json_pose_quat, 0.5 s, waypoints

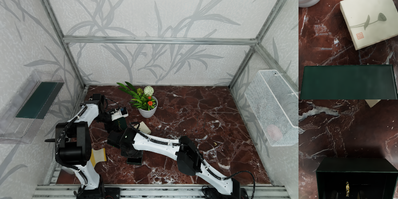R 195 151 43, 15 -2 -99, -7 -100 1, 23. L 348 244 93, 16 -51 -85, -95 -31 1, 84. Camera -114 75 885, 63 -1 -77, 0 -100 1
{"right": {"position": [0.195, 0.151, 0.043], "rotation": [0.009, 0.997, -0.037, 0.074], "gripper": 0.023}, "left": {"position": [0.348, 0.244, 0.093], "rotation": [0.166, 0.778, -0.564, 0.220], "gripper": 0.084}}

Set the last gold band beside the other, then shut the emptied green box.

{"right": {"position": [0.196, 0.150, 0.028], "rotation": [0.006, 0.997, -0.033, 0.069], "gripper": 0.024}, "left": {"position": [0.348, 0.243, 0.093], "rotation": [0.167, 0.778, -0.564, 0.220], "gripper": 0.083}}
